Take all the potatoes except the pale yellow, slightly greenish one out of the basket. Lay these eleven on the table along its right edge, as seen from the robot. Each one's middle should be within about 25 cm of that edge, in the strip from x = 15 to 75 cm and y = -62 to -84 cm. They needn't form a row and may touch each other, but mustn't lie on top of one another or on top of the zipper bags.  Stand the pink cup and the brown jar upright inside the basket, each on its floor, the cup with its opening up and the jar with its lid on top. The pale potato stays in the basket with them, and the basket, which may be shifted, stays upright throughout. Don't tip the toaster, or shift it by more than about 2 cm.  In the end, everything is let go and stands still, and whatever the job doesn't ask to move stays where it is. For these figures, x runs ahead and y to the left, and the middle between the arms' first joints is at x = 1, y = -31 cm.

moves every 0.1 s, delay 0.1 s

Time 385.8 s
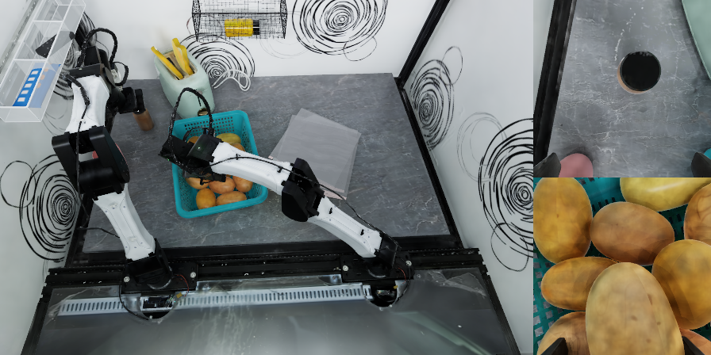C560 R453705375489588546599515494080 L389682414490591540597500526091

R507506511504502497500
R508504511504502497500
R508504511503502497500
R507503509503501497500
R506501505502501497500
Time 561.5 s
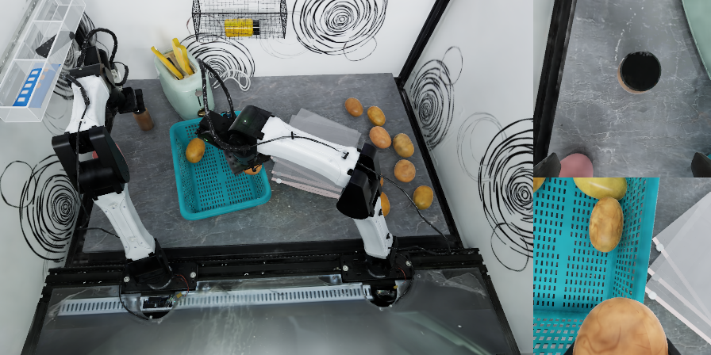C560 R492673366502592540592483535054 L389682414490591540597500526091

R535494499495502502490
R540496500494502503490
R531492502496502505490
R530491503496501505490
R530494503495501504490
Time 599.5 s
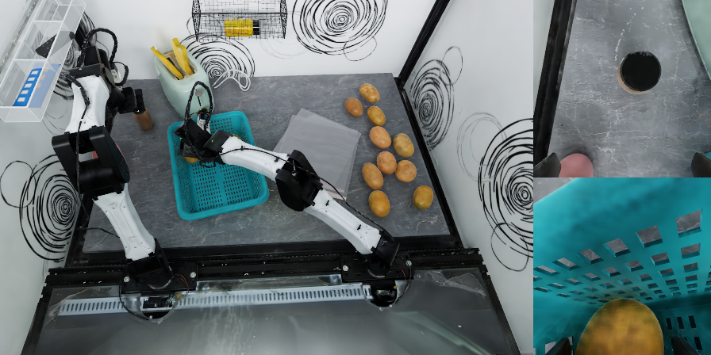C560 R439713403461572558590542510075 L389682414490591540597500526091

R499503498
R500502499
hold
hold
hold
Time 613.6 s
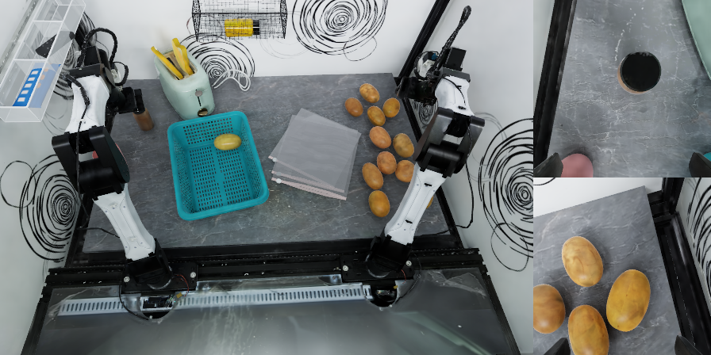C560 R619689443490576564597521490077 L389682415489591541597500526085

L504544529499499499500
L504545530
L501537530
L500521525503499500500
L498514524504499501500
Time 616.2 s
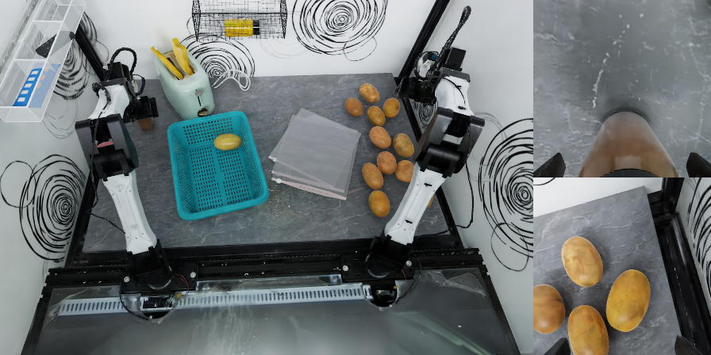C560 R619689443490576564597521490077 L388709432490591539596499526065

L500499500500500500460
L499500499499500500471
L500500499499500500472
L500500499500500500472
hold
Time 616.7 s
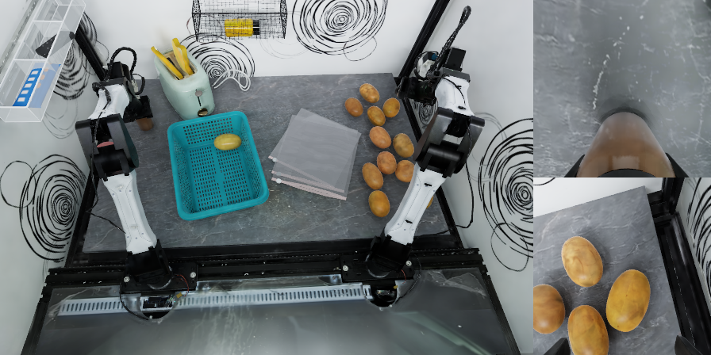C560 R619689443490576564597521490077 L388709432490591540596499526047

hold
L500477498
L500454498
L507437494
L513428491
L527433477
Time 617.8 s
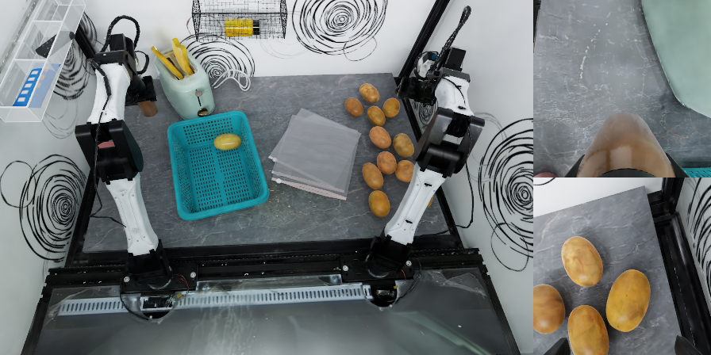C560 R619689443490576564597521490077 L403680425492592538597499525047

L546444453
L546453455
L540464459503498500490
L528476466503497501490
L525489469502496501490
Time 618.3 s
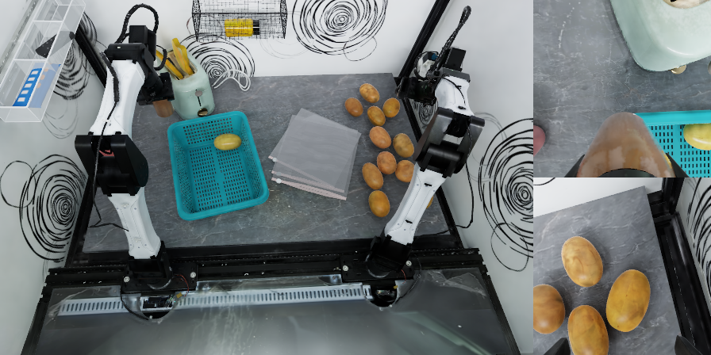C560 R619689443490576564597521490077 L423667411492593537597499523047

L524496471503496501490
L527499472504496501490
L521492482507497500490
L520492486509497500490
L519497487510497500490
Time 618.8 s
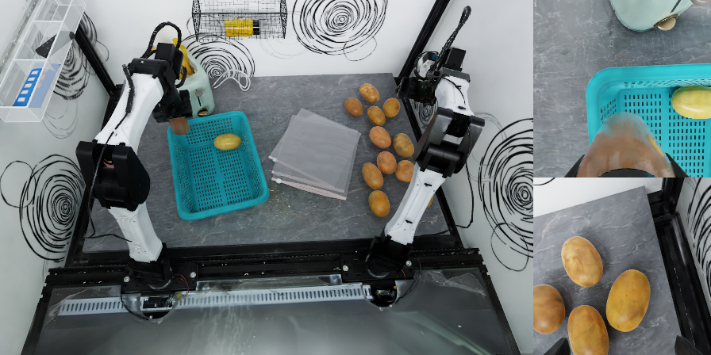C560 R619689443490576564597521490077 L435673400491594532597501523047

L522504482509497500490
L519500487508497499490
L519503491509497499490
L516507493510496499490
L517514488509497500490
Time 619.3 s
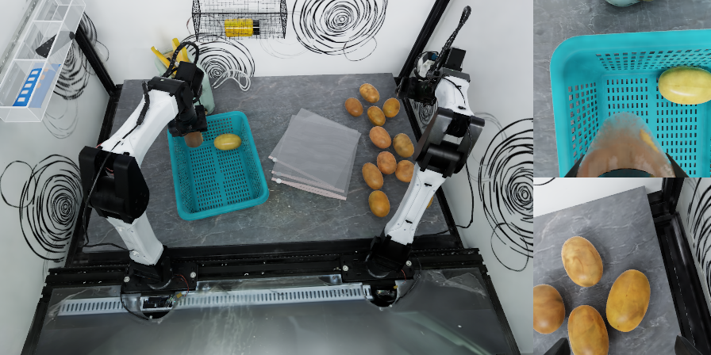C560 R619689443490576564597521490077 L443682393490594533597502524047

L514507492508497499490
L512510498509497499490
L508514502510497498490
L506522500509497499490
L505516501508498499490
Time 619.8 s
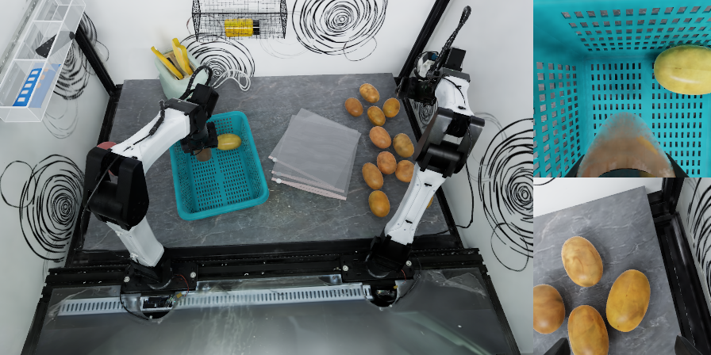C560 R619689443490576564597521490077 L449696387489594532597503525047

L505510506509498499490
L503507510509498498490
L500509509508498499490
L499510506506499500490
L499509506505499500490
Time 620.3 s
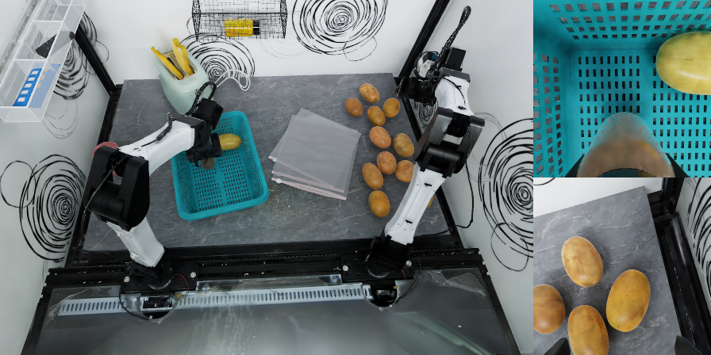C560 R619689443490576564597521490077 L450702387491593535597500526047

L499508506505499501490
L499508505504499501490
L498507504504499501490
L498507504503499501490
L498506504503499501490
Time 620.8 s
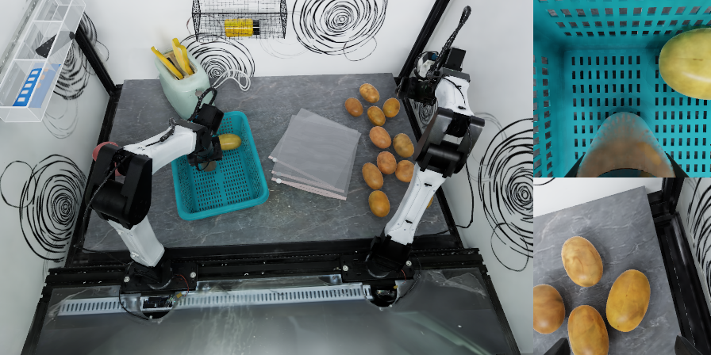C560 R619689443490576564597521490077 L450706388491593536597500526047

L498504504503499501490
L498502503503499501490
L497500502503499501490
L497499502503499501490
L497498502503499501490
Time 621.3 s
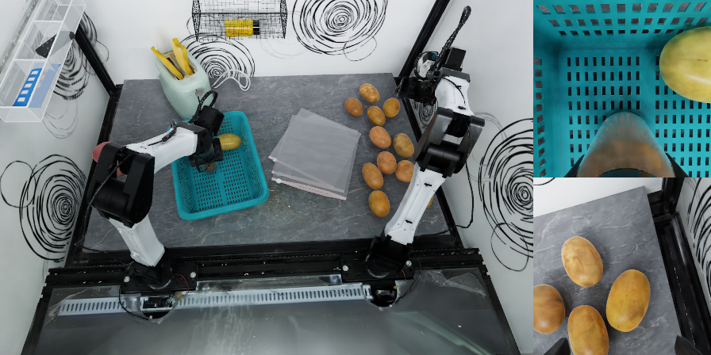C560 R619689443490576564597521490077 L450707388491592537597499526047

L497498502
L497498501
L497498501
L498498500
L498498499
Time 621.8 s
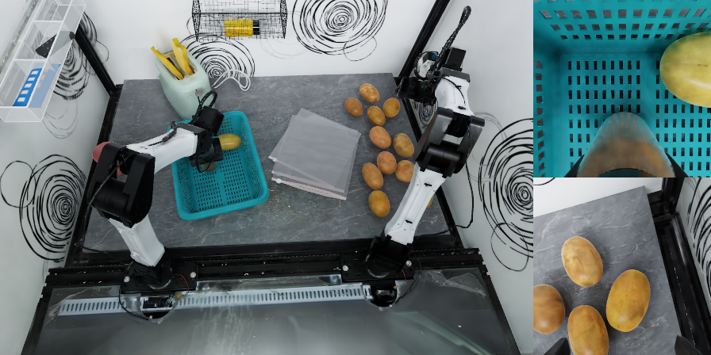C560 R619689443490576564597521490077 L450708389490592539596499526047

L498498498
L499498498
L499498498
L499498498
L499498498
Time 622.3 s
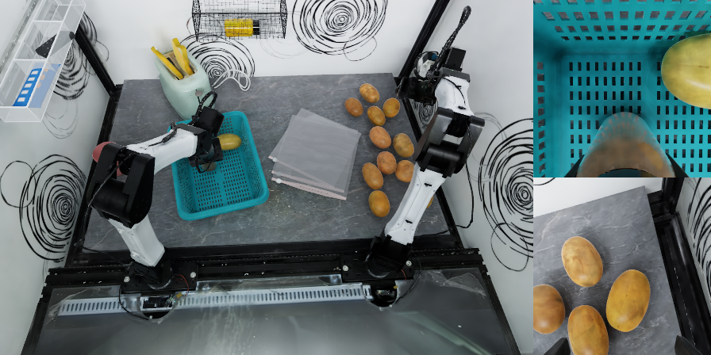C560 R619689443490576564597521490077 L450708389490591539596499527047

L499498499
L500498499
hold
hold
L501498501
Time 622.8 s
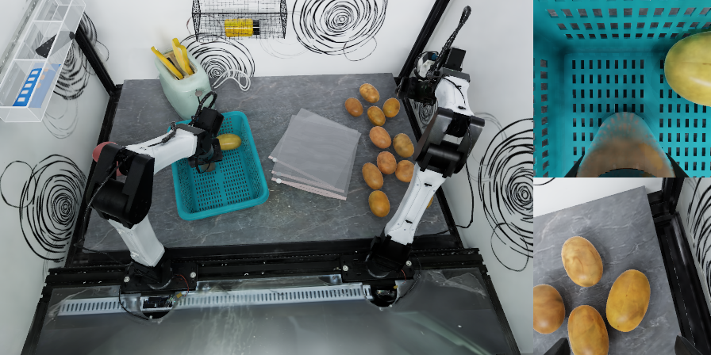C560 R619689443490576564597521490077 L449708388489592539596500527047

L501498501
L501498502
L501498502
L502498502501500499530
L502498502501500499530
L501499502500500499524
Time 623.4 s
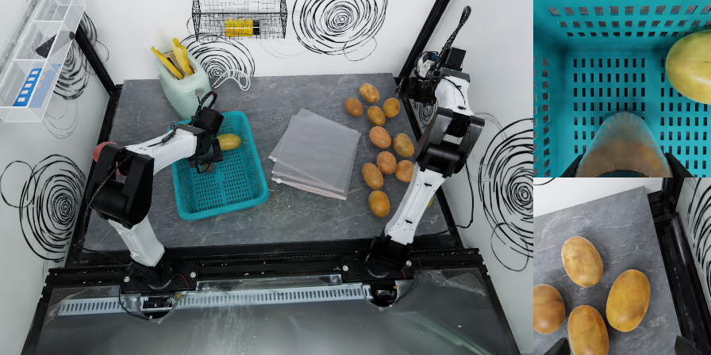C560 R619689443490576564597521490077 L449706388489591539596500527075

L501501502
L501503501
L501503501
L502483494
L503461487
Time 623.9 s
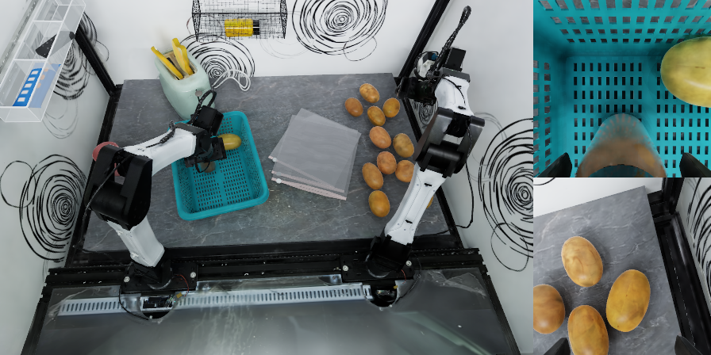C560 R619689443490576564597521490077 L450705389490591540596499527075

L501443481499500501500
L498433474500500501500
L487445471501498503500
L478463469500495505500
L467481470500494507500
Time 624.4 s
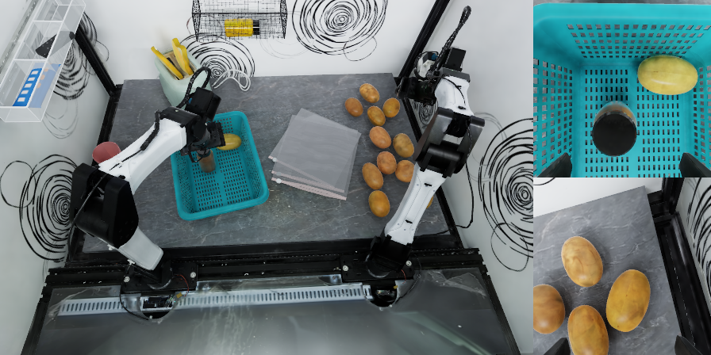C560 R619689443490576564597521490077 L450681384491588546596495527075

L463489473502493508500
L455499476505492508500
L450505478506491509500
L449508483508491509500
L452507490511491509500
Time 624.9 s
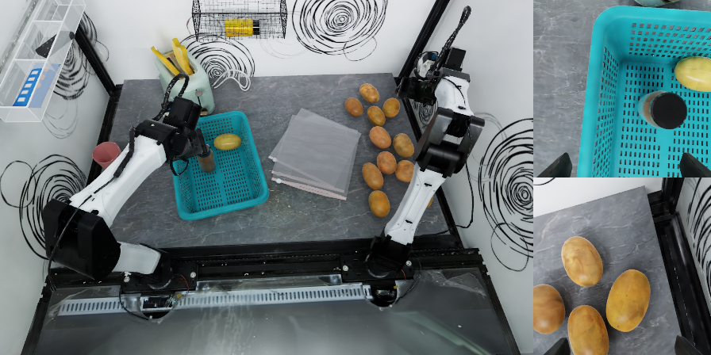C560 R619689443490576564597521490077 L435678374480584551593500537075

L453507494513492509500
L455507497514492508500
L455507499515493509500
L456507500515493509500
L457507501515493509500
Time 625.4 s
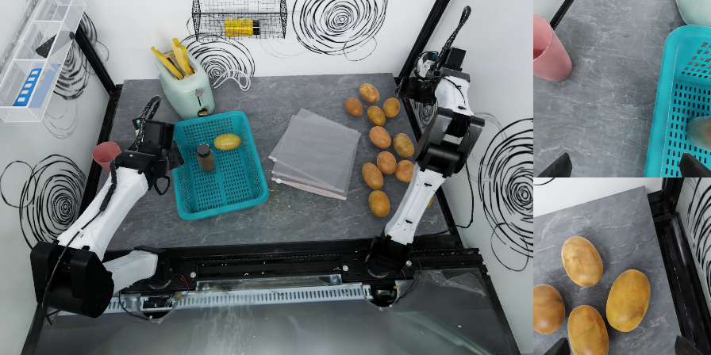C560 R619689443490576564597521490077 L417682369466573559588501548075

L457506502515494508500
L457506503515495508500
L459505503514496508500
L474502506511499506500
L481500507509501504500
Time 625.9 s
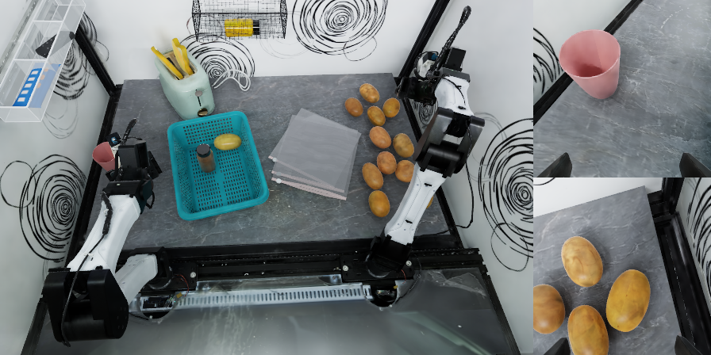C560 R619689443490576564597521490077 L399686366452561563580502560075

L484500507508502503500
L483503504507502503500
L486505503506502503500
L490503504505503502500
L492501505505503502500
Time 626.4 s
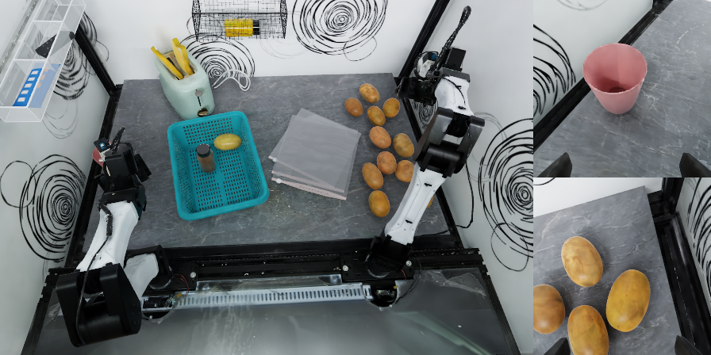C560 R619689443490576564597521490077 L392688365449556565579500561075

L493501504504503502500
L494504503503503502500
L494506502502502501500
L494506502502502501500
L497505502502502501500
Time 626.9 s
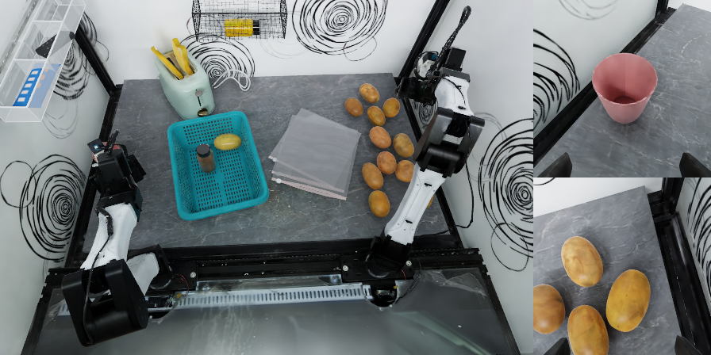C560 R619689443490576564597521490077 L389687365448553567578499562075

L500505502501503501500
L502505502501503501500
L502505502
L501505501
L501505501
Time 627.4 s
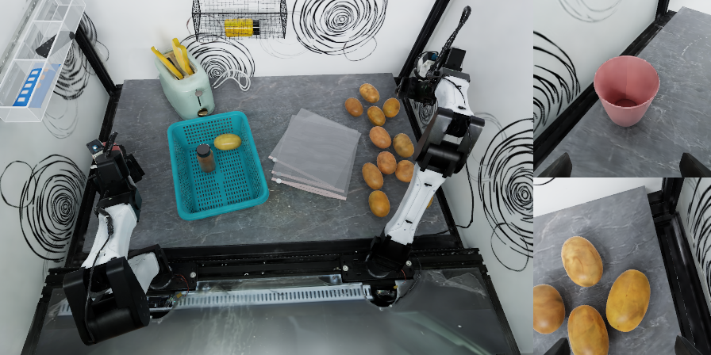C560 R619689443490576564597521490077 L388687366448552568579499562075

L501504501
L501502501
hold
hold
hold
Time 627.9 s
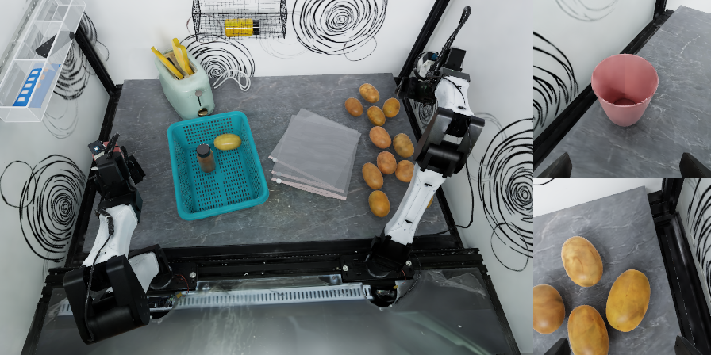C560 R619689443490576564597521490077 L388688366448551569580500560075

hold
hold
L493508511500496500516
L487515522500492500516
L484516527500491500508
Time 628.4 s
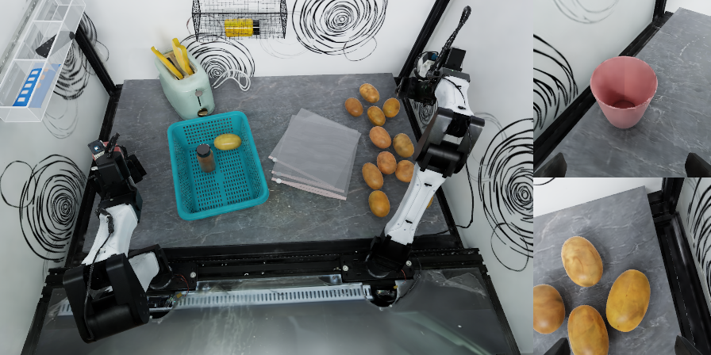C560 R619689443490576564597521490077 L387691368448553567579501561091

L480511531503490500500
L478494536509491502500
L477488539512491503500
L482488528510493503500
L484490521508494502500
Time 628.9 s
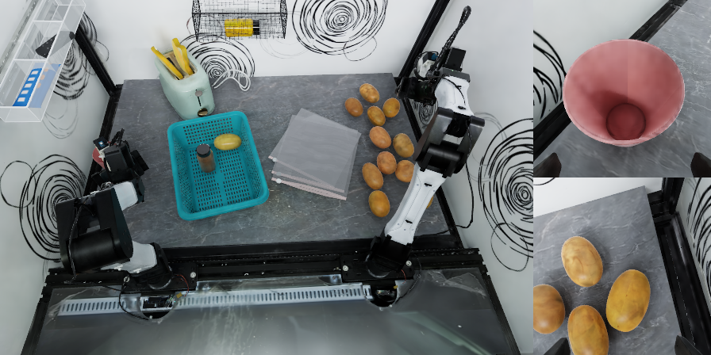C560 R619689443490576564597521490077 L382702377444557560574502567091

L484492518507495502500
L484495518506496501500
L486497516505497501500
L488495514505498501500
L491494515505499501500
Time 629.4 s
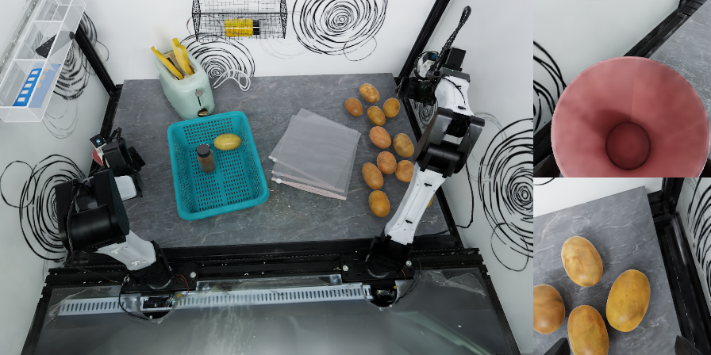C560 R619689443490576564597521490077 L377704381441555560572501569091

L492494515504499501500
L492495514503500501500
L492496513503500501500
L493496511
L496495510
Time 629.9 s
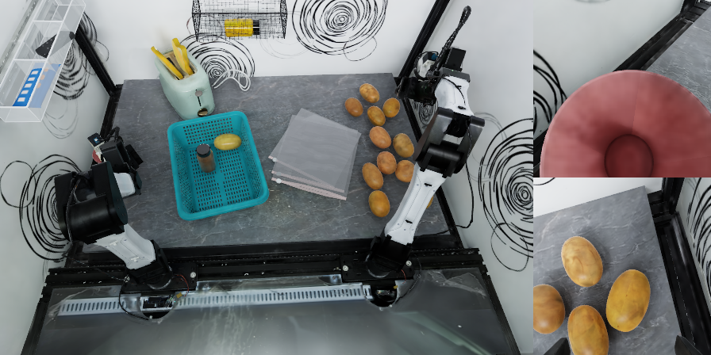C560 R619689443490576564597521490077 L374705383441554560571500570091

L497493509
L498492508
L498493508
L498494507
L498495506
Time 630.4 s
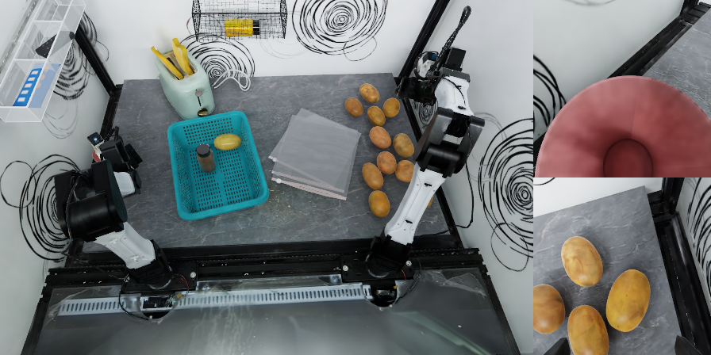C560 R619689443490576564597521490077 L374704385441552561572500570091

L499498503
hold
hold
L500500500500500500460
L500499500500500500460
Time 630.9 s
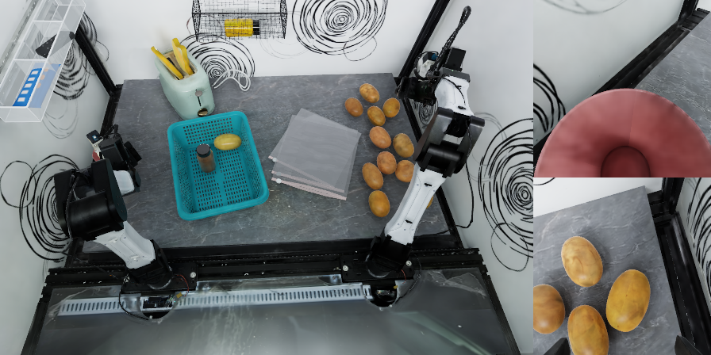C560 R619689443490576564597521490077 L374703385440551562572499570075

L500500500500500500460
L501500500499500500460
L500500500499500500460
hold
hold
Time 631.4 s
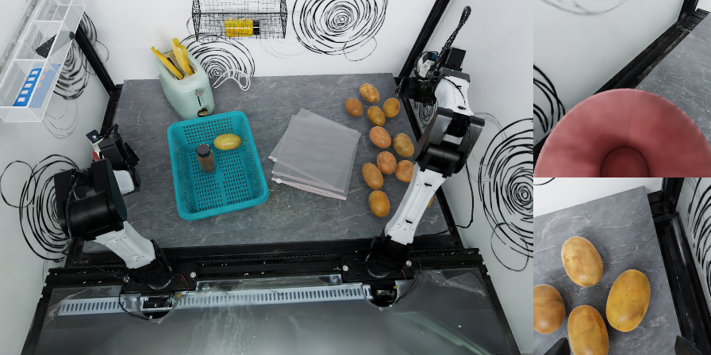C560 R619689443490576564597521490077 L374703385440551562572500570075

L501478499
L501455499
L510441498
L518439496502501500490
L535452490498506499490
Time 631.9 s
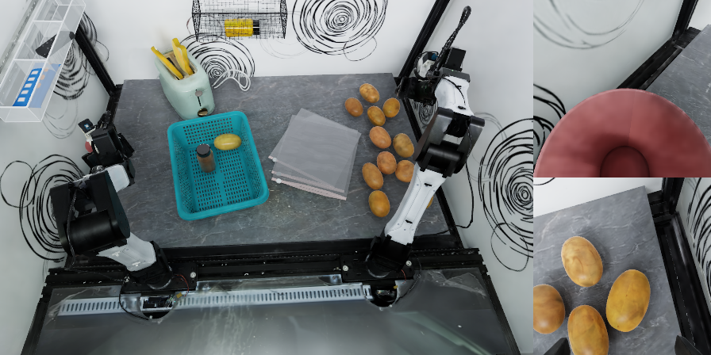C560 R619689443490576564597521490077 L375685387440547565573498569075

L546464485494509498490
L553465483494513498490
L555461484495515498490
L556462484496518499490
L559465484496520499490
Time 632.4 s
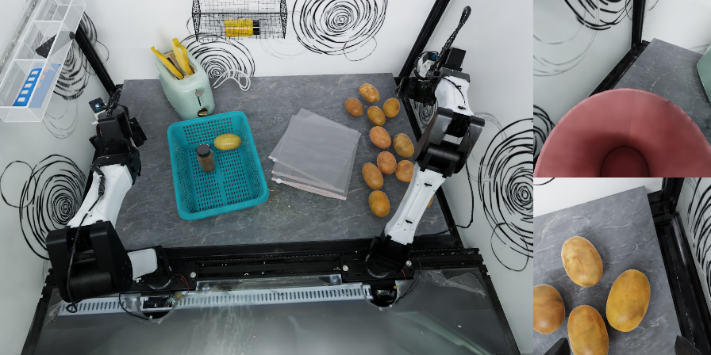C560 R619689443490576564597521490077 L396667386454548575585499553075

L555476485495520499490
L549484486495519499490
L544489488496517500490
L531494490497512500490
L533495491498513500490
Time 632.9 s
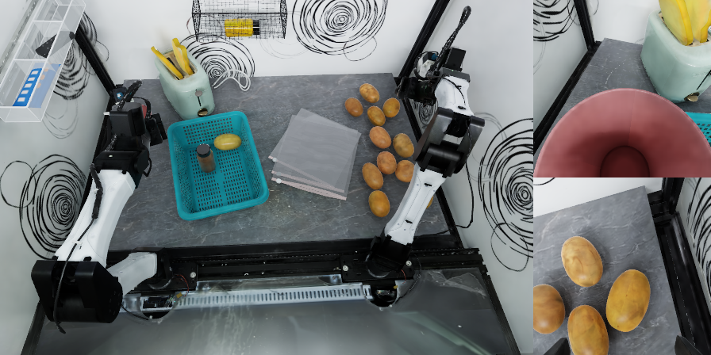C560 R619689443490576564597521490077 L417659383475551582595500530075

L535496491500513500490
L542496491501516499490
L546498491501517499490
L544503491501517499490
L544508491500517500490
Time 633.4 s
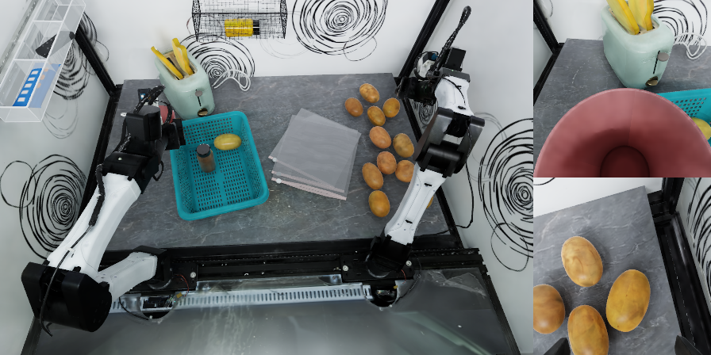C560 R619689443490576564597521490077 L435658381494552585600500507075

L530509493500512500490
L531509494501511499490
L534509495502512499490
L543511494502515499490
L534509496502512499490
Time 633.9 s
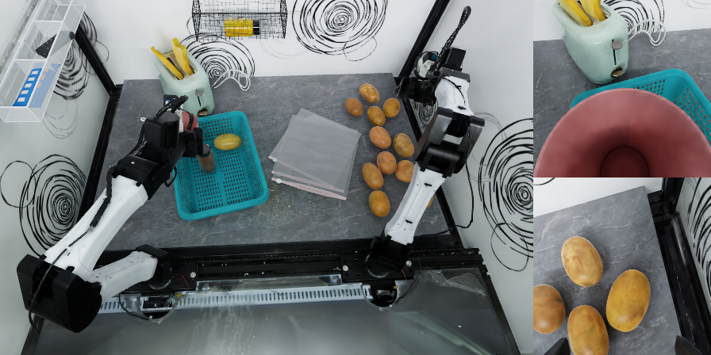C560 R619689443490576564597521490077 L448662379507553584600500491075

L533512497502511499490
L534514498502511498490
L541519496502513498490
L533515497502511498490
L528519498503510498490
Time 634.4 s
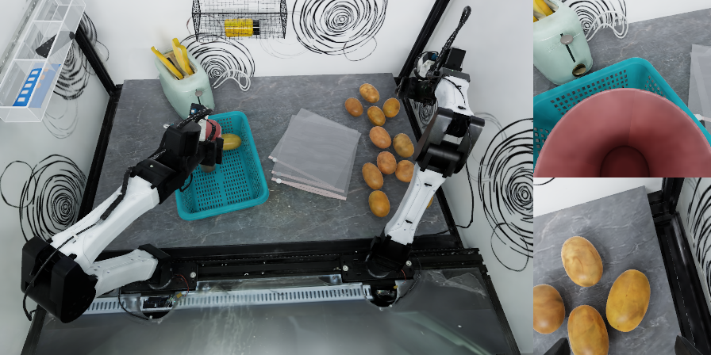C560 R619689443490576564597521490077 L462669377521555581597501474075

L526522499504510497490
L529530498503512497490
L525523498503510497490
L520523500504509497490
L516524501505508496490
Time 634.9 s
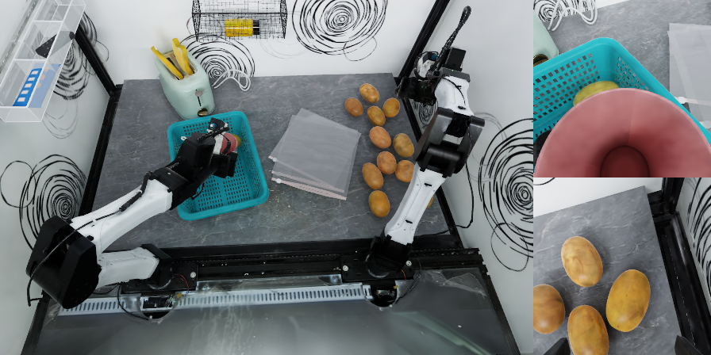C560 R619689443490576564597521490077 L469681377529556578594501465075

L514532500505508496490
L512527499504507496490
L510519501505505496490
L508510504506503495490
L506510504506502495490
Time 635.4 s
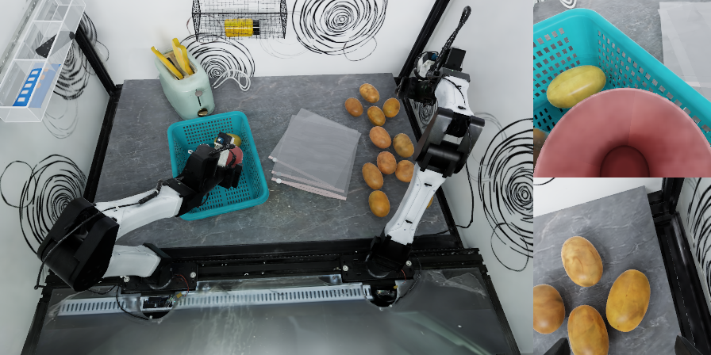C560 R619689443490576564597521490077 L472694376534556576591501459075

L504512502504502496490
L503510500504502496490
L504506500504501496490
L502504500504501497490
L502504501503500497490
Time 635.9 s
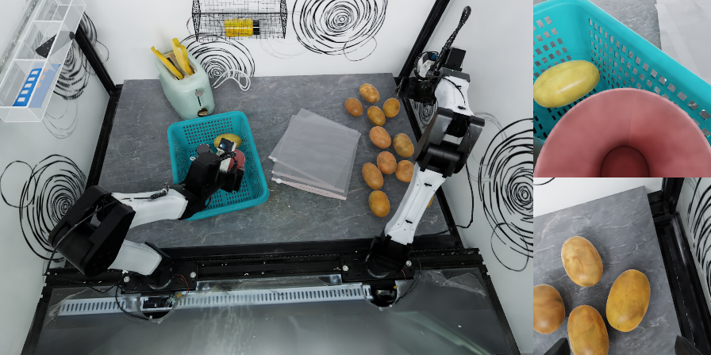C560 R619689443490576564597521490077 L473700377536554576591500458075

L501506500503500498490
L501508499502500498490
L499506498
L499502499
L500499499502500498490
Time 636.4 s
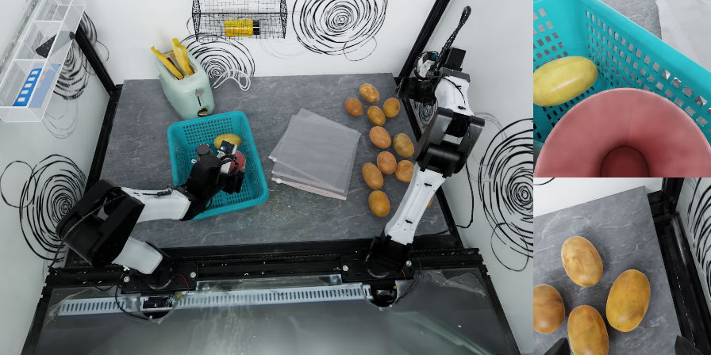C560 R619689443490576564597521490077 L473702377536553577591500458075

hold
L499501498
L499501498
L499501498
hold
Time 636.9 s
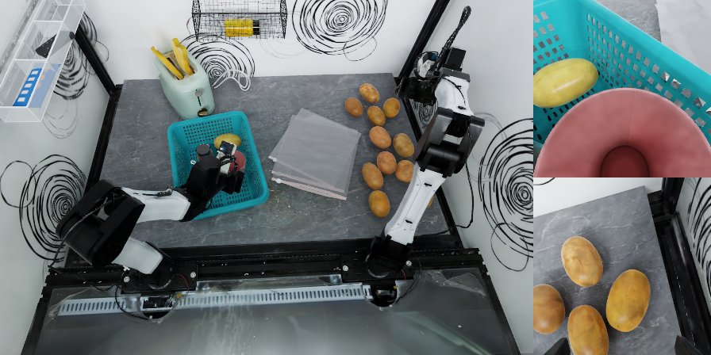C560 R619689443490576564597521490077 L473702377536552577591500458075

hold
hold
L500500500500500499517
L500500500500500499517
L500501499500500500515
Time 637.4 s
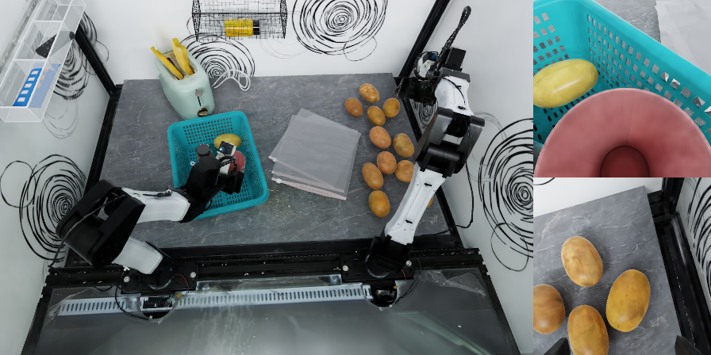C560 R619689443490576564597521490077 L473702377537551578591500458091

L500502498
L499503498
L499503499
L493486488
L487470476
L482455466
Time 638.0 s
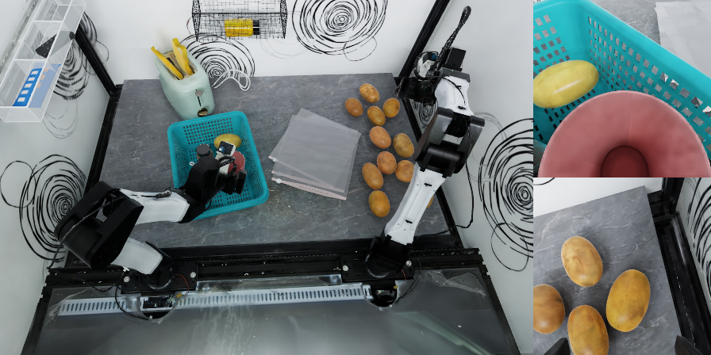C560 R619689443490576564597521490077 L472697375537550578590500457091

L481453462
L483482472493499504500
L488503484491499506500
L492513493492498506500
L495511496493498505500
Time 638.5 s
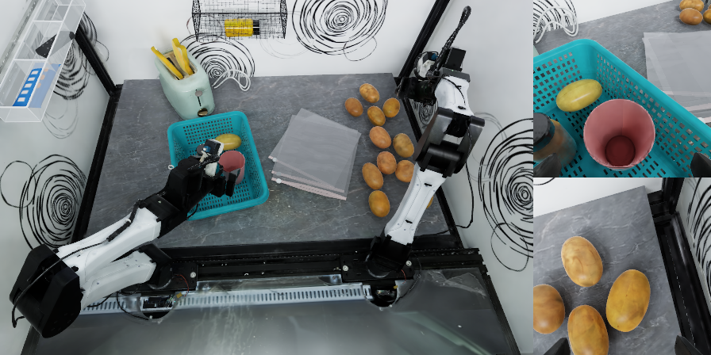C560 R619689443490576564597521490077 L468685365539548578590499456091

L496503499497498503500
L498497500
L499494501
L501493502
L501494502
